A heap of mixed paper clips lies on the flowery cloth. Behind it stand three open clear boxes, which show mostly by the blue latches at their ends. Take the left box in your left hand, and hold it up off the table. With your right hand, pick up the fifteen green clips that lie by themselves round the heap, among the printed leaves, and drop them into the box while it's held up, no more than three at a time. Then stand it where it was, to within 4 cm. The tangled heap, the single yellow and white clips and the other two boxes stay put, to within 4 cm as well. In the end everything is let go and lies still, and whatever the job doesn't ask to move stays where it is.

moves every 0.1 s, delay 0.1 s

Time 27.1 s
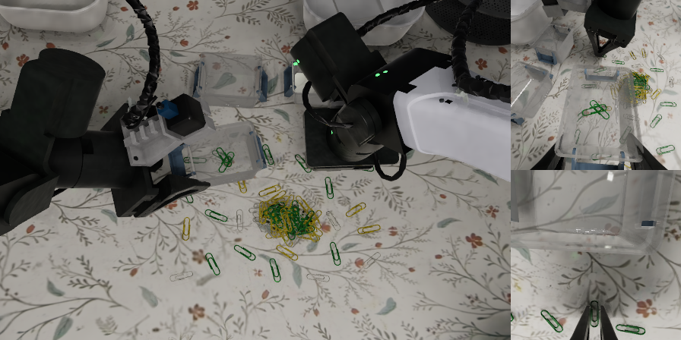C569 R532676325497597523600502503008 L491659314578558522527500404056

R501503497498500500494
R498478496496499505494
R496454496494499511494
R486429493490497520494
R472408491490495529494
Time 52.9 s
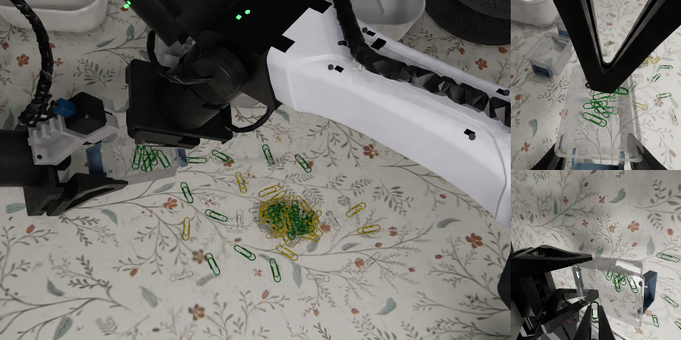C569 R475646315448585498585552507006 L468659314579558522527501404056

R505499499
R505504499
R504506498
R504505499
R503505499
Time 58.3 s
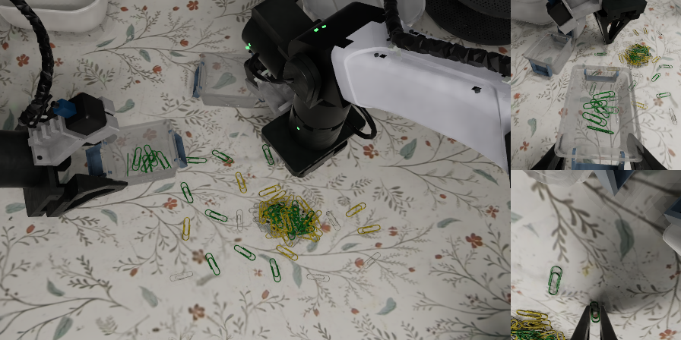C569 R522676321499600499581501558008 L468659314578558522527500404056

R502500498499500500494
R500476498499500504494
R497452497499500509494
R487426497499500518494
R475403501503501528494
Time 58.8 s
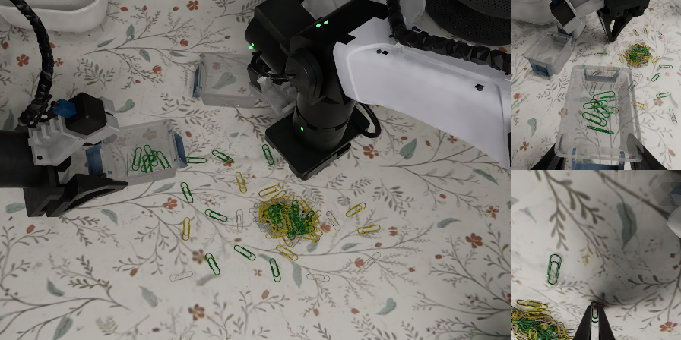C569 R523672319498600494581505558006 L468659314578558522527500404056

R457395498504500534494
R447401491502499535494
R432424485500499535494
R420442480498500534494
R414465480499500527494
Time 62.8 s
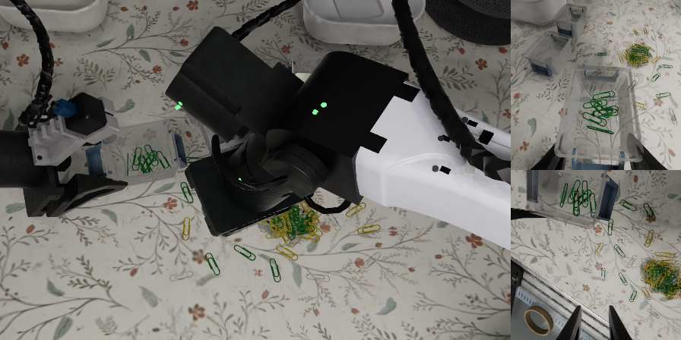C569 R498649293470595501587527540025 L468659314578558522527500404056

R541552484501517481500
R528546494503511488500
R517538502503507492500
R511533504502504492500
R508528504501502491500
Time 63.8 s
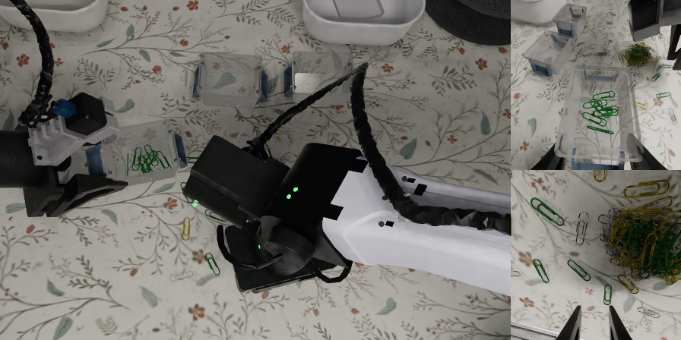C569 R509671286490600499597510524025 L468659314578558522527500404056

R513514500500500492500
R513513500500500492500
R513513500500500492500
R513513500500500492500
R512511500500500493500
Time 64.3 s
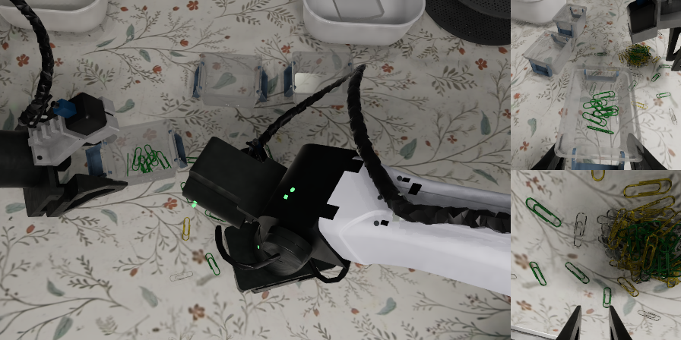C569 R510673286492600499597508524025 L468659314578558522527500404056

R509506500501500495500
R506502501501500497500
R504500500
R503500499
R502500498
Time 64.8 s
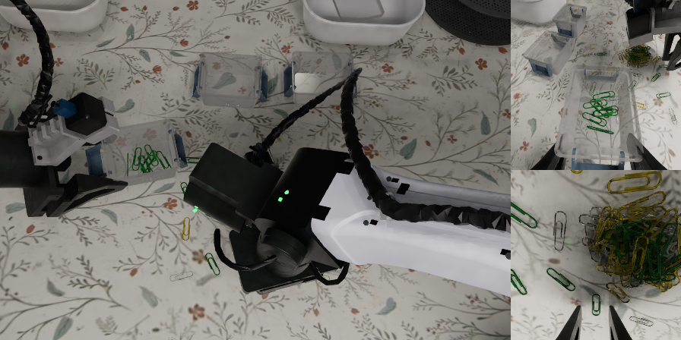C569 R512675286496600500597503524025 L468659314578558522527500404056

R501500498
hold
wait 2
R500503499499500499500
R500506498499499498500
R500506498
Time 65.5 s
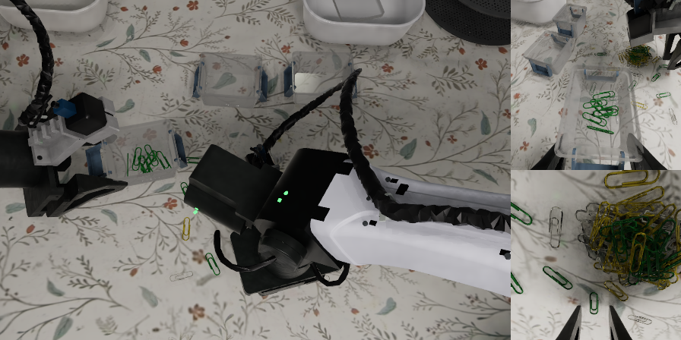C569 R513676286498600499597502524025 L468659314578558522527500404056

R499503499
hold
hold
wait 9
R499502500499500500475
R499503499499500500475
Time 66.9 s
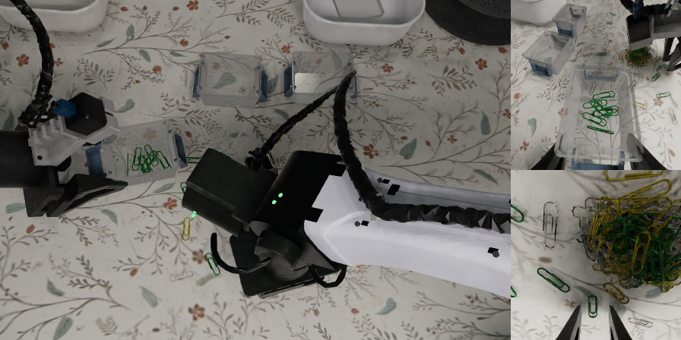C569 R513676285499600499597501525017 L468659314578558522527500404056

R500501500499500499491
R500500500499500500494
R498476501499500504494
R496453503499500508494
R488429508499500516494
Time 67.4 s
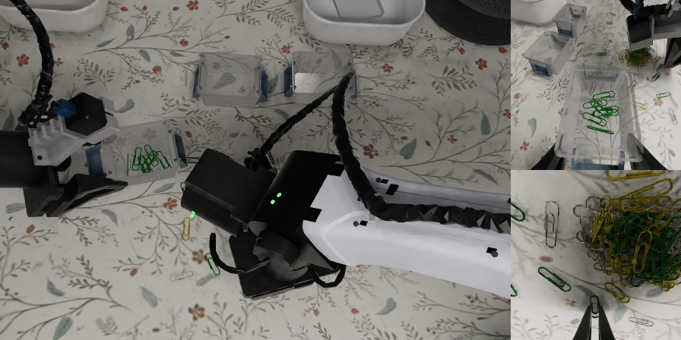C569 R513675285500600499597500525006 L468659314578558522527500404056

R478412514500500524494
R469414521499499528494
R463423524498498527494
R453442531497497527494
R443456536497496528494
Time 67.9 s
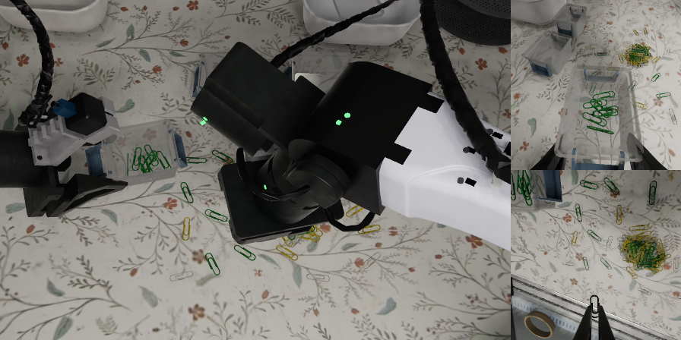C569 R501644296469595502593529523006 L468659314578558522527500404056

R438480540497496524494
R434494543498496521494
R439501539500496517494
R447502535502497515494
R465494523504498512494
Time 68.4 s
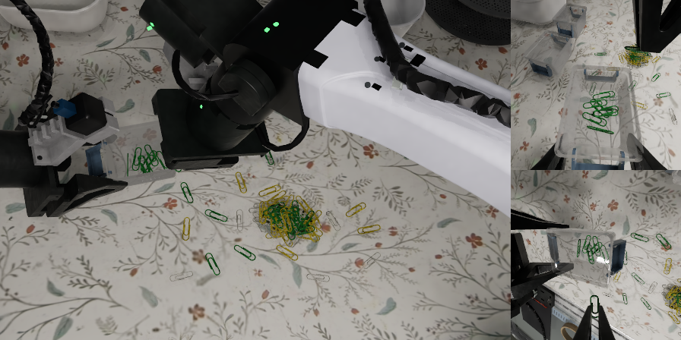C569 R483647309457590495588543521006 L468659314578558522527500404056

R477485515504498511494
R485478510504498510494
R486478510504498510494
R488480508503498509494
R489482508503498509494
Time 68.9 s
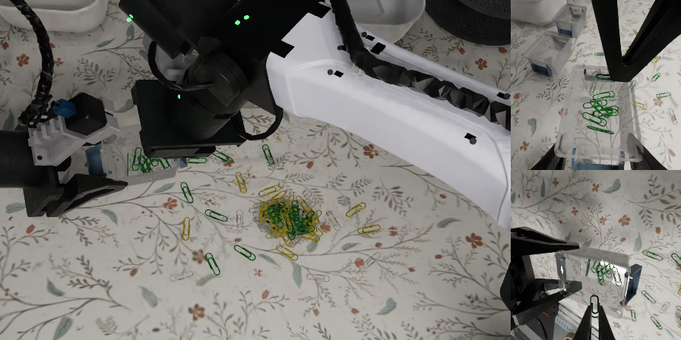C569 R479649312455589496587545522006 L468659314578558522527500404056

R490484507503499508494
R494488505502499506494
R497491502502499503494
R498492501
R499494501
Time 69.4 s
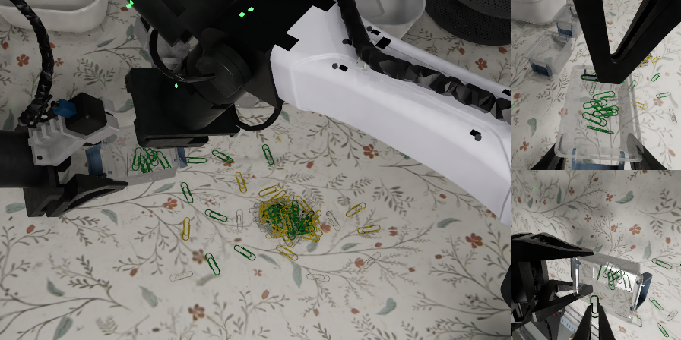C569 R476646314449586497583550524006 L468659314578558522527500404056

R501496500
R502498499
R502498499
R502498499
R502499499
R502499499
R502500499
R501501499
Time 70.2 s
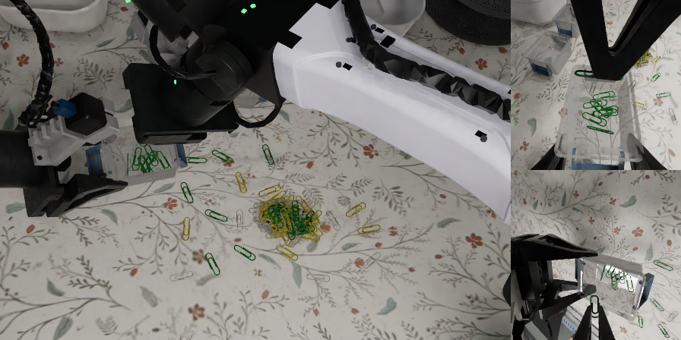C569 R476645314448586498583551525006 L468659314578558522527500404056

R501502499
R501503499
R502503499
R502502499499501499520
R502501499499501499520
R524501506501500492516
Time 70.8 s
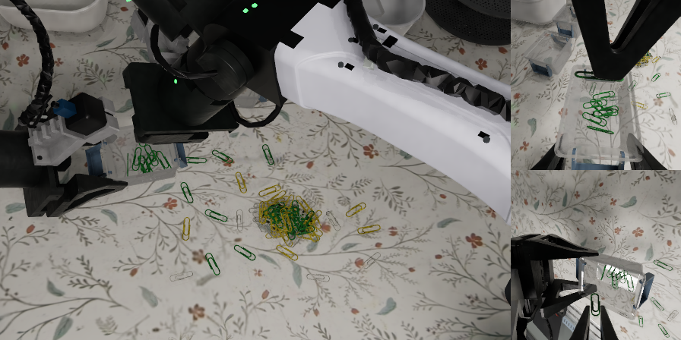C569 R476644314448585498582551525017 L468659314578558522527500404056

R546501513503500485500
R567512521506499476500
R577520526508498470500
R572537523508496467500
R566552519507495465500
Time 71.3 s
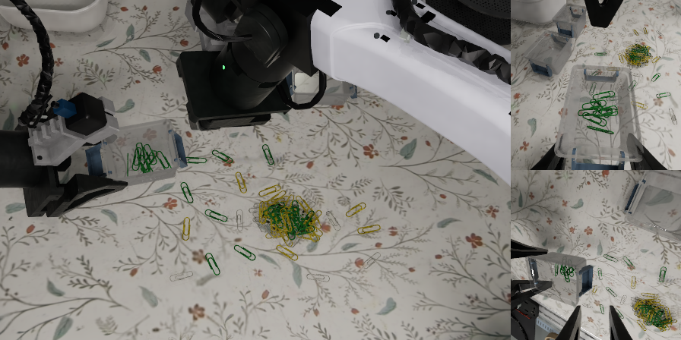C569 R494648321467594502591532526025 L468659314578558522527500404056

R550560511504496473500
R536563508501497481500
R522557504498498487500
R511548505497499490500
R507537504497499492500
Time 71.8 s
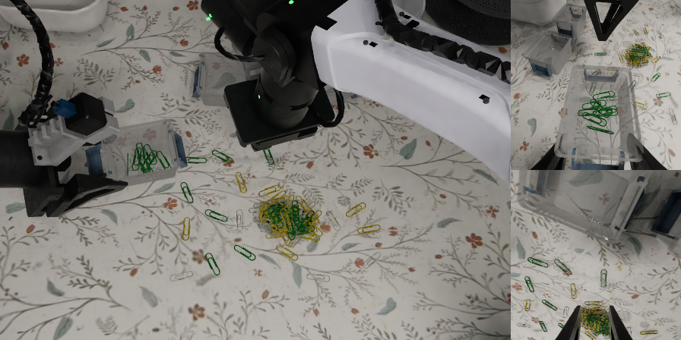C569 R509664323490599504595508530025 L468659314578558522527500404056

R506532501496500492500
R508529498495500492500
R508529497495500492500
R507525497496500493500
R507519498497500495500
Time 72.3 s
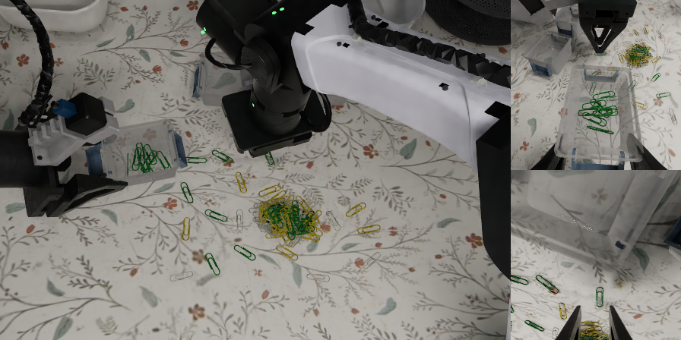C569 R509672324495600501595505531025 L468659314578558522527500404056

R506516498497500495500
R506515498497500495500
R507515497497500495500
R507515497497500495500
R506513498497500496500
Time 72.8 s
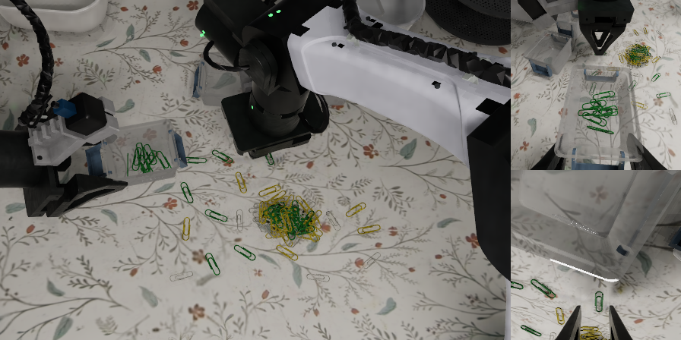C569 R510673324496600500595504531025 L468659314578558522527500404056

R505508498498500497500
R504504499
R502501499
R502500499
R502500499
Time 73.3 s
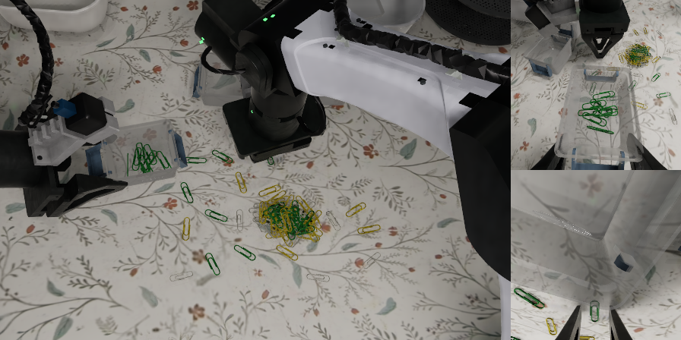C569 R511676323498600499595502531025 L468659314578558522527500404056

R501500498
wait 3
R500501499
R500502499
R500502499500500499474
R500502499500500499474
R500502499500501500491
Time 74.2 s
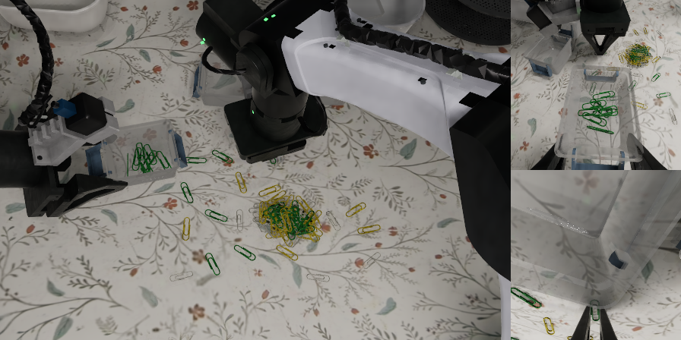C569 R511676323499600499595501531007 L468659314578558522527500404056

R500502500499501500494
R500502500499501500494
R500502499500500500494
hold
R500501499
R498476500500501506494
R495450499500500511494
R486424496500500521494
R474400497501500530494
R454396493503499536494
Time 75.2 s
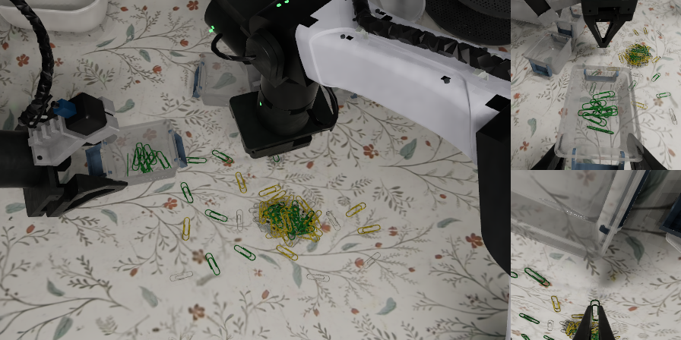C569 R511668322492600496595509529006 L468659314578558522527500404056

R440404486501498537494
R429437478499498533494
R419462472497498530494
R425486476498499523494
R434499485500501517494
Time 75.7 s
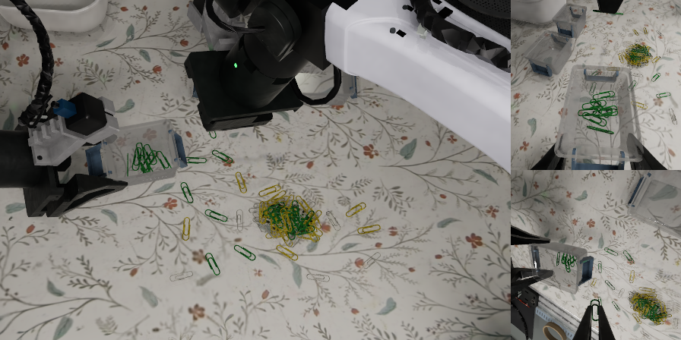C569 R487644315457590496585542531006 L468659314578558522527500404056

R457503496501502511494
R474500502501502508494
R484490505502502508494
R487485506503501508494
R489485505503500508494
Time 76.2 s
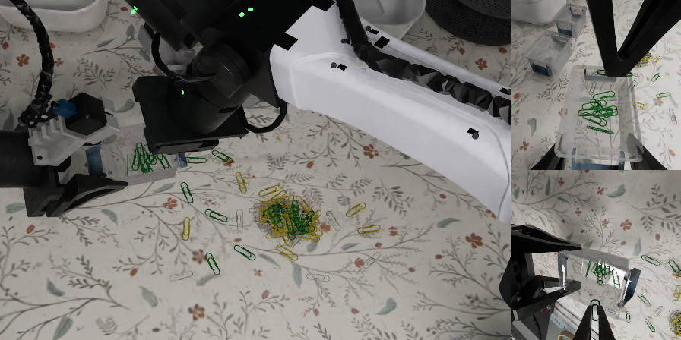C569 R479648313454589496585545528006 L468659314578558522527500404056

R489486504503500507494
R491487503502500507494
R493488501502500505494
R496490501501499504494
R498491499
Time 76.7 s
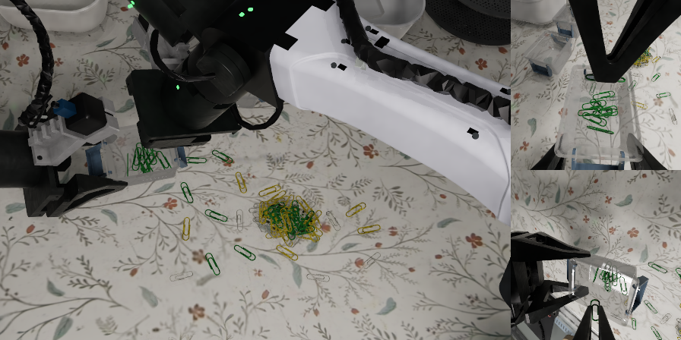C569 R477647315450587497583548528006 L468659314578558522527500404056

R500492500
R500493500
R500493500
R500496500
R500498500
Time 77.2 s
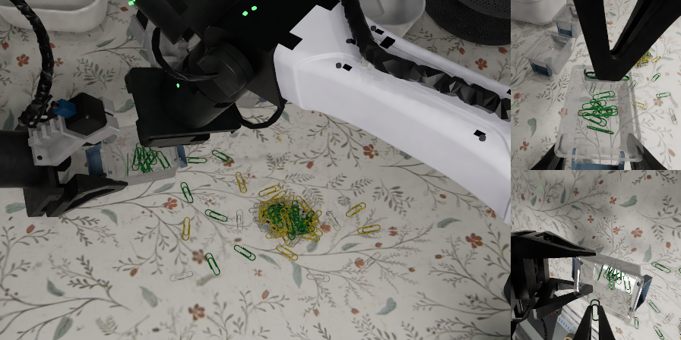C569 R476646314449586497582550529006 L468659314578558522527500404056

hold
hold
R500499500501500500520
R500498500500500500520
R518498486505490493515
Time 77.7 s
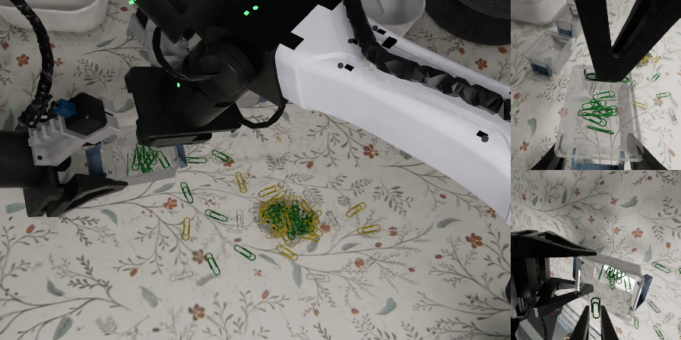C569 R476645314448586497581550529017 L468659314578558522527500404056

R535498472509480486500
R552512459515469477500 L491500500
R562529450518462470500 L482499500
R561554454519458465500 L463499499
R557567464519458463500 L451497497
